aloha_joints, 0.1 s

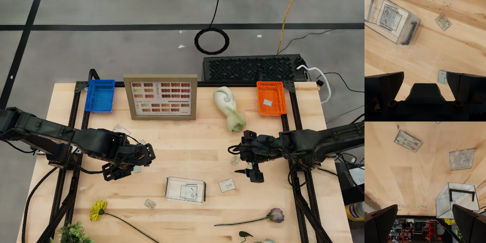R joints 5 54 24 -18 1 1, -15 -194 107, -2 66 -75, -100 -5 -2, 72. L joints -8 83 62 -52 -1 -121, -56 158 145, -4 -29 -96, -36 89 -26, 67. Camera -275 -10 1047, 40 2 -91, 1 -100 -1
[-0.147, 1.447, 1.074, -0.902, -0.021, -2.109, 0.84, 0.083, 0.938, 0.423, -0.319, 0.025, 0.022, 0.90]

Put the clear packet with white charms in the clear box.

[-0.137, 1.380, 1.022, -0.905, -0.015, -2.138, 0.84, 0.115, 0.979, 0.403, -0.267, 0.026, 0.025, 0.90]
